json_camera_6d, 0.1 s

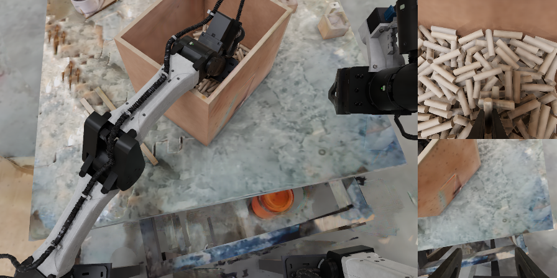R 241 -77 498, -5 -10 99, 100 -2 5, 60. L 32 -199 805, 21 -17 96, 87 48 -11, 8. Camera 741, 2 -37 -93
{"right": {"position": [0.241, -0.077, 0.498], "rotation": [-0.012, -0.995, -0.096, 0.999, -0.017, 0.052], "gripper": 0.060}, "left": {"position": [0.032, -0.199, 0.805], "rotation": [0.441, -0.861, -0.253, 0.872, 0.478, -0.107], "gripper": 0.008}}

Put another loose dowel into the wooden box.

{"right": {"position": [0.241, -0.077, 0.498], "rotation": [-0.012, -0.995, -0.095, 0.999, -0.017, 0.052], "gripper": 0.060}, "left": {"position": [0.039, -0.202, 0.797], "rotation": [0.451, -0.849, -0.274, 0.856, 0.498, -0.135], "gripper": 0.000}}
